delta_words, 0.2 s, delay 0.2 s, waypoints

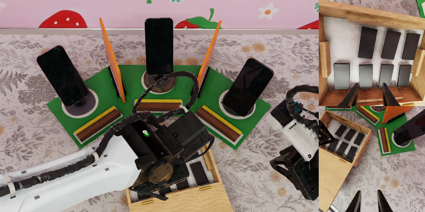R 217 545 225, -37 83 43, 77 1 64, 27. L 4 663 243, 9 96 25, 94 -17 31, 37. Camera 759, 0 85 53, 100 0 0

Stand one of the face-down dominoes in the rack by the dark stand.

R up 1 tipaway 0 open 1 L left 2 down 28 near 4 tipnear 3 tipleft 3 close 1
